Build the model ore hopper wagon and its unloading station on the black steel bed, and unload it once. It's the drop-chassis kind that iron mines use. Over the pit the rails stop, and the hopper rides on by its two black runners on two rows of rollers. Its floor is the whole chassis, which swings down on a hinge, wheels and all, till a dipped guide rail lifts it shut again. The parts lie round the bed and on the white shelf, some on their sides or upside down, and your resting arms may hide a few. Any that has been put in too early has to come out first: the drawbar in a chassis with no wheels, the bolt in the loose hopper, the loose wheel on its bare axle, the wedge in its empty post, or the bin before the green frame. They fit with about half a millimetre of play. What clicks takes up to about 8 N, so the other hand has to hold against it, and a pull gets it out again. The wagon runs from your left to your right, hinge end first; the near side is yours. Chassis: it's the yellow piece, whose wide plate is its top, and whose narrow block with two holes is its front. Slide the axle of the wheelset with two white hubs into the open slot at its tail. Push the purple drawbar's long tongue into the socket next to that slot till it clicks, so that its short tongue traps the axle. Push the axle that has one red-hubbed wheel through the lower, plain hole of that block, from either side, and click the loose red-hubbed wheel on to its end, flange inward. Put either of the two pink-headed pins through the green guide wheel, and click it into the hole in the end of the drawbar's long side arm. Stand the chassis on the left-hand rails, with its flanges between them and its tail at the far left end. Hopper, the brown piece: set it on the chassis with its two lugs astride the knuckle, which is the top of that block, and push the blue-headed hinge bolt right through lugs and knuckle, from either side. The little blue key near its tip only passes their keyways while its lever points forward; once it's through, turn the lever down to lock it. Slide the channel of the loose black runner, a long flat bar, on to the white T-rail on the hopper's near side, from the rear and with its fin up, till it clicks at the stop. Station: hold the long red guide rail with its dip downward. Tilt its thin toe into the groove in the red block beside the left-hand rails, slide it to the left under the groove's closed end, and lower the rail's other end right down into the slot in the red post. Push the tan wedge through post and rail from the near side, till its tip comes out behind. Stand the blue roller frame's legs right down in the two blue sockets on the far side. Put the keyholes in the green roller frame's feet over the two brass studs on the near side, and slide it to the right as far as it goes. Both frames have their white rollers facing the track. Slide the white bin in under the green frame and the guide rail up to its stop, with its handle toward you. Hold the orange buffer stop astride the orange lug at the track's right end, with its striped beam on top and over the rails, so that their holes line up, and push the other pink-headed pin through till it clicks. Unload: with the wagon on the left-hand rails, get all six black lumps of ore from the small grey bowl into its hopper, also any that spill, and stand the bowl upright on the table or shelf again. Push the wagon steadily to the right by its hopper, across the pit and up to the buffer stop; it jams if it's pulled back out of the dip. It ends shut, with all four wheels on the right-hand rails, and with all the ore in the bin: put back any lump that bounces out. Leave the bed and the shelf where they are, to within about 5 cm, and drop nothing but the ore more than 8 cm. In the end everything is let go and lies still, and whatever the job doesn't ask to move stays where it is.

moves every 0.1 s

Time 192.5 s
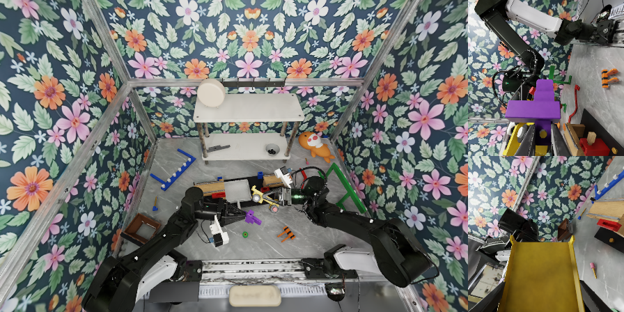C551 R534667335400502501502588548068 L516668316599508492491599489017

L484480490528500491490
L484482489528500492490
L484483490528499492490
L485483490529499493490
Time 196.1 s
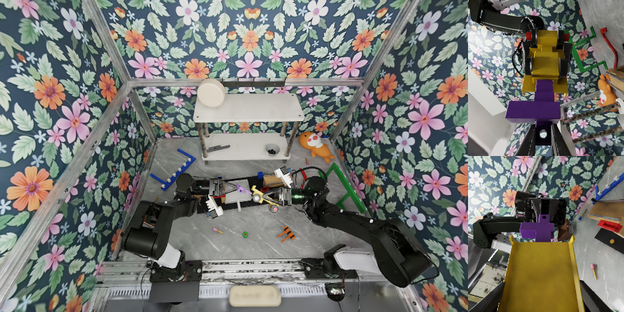C551 R534666335400502501502587549068 L509665343600497497504589546017

L501495506
L500496503
L500497500
L500497498
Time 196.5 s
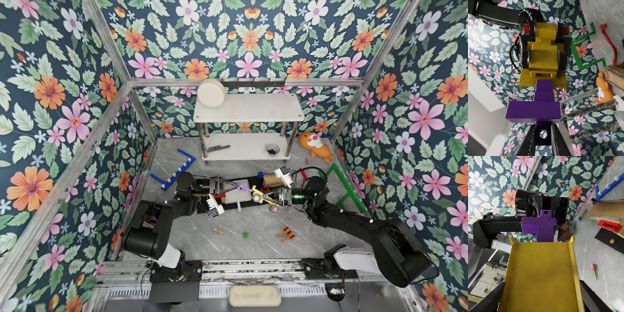C551 R534666335400502501502587549068 L509665345600497500503589545017

L500497497
L500498498
L500499498
hold
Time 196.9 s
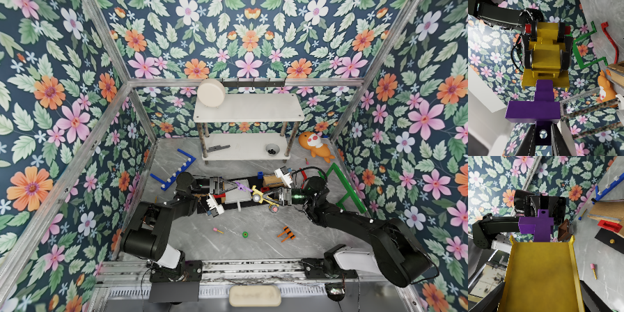C551 R534666335400502501502587549068 L509664345600496500503589546017

hold
L502501498501502500490
L505502498502502501490
L504502498
L503502499
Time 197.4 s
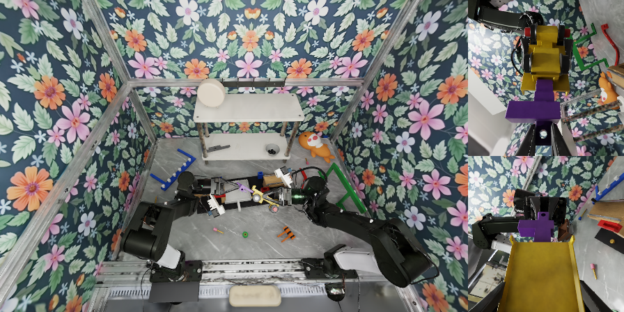C551 R534666335400502501502587549068 L511664344600497498504588547017

L500501501
hold
L501500501
hold
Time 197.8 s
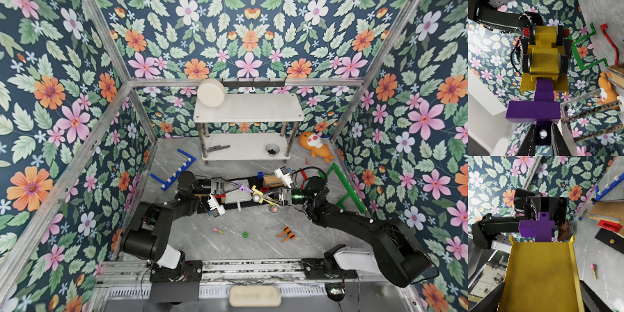C551 R534666335400502501502587549068 L511665344600497498503588548017

L502501500
L502501499
L503501499
L502501500
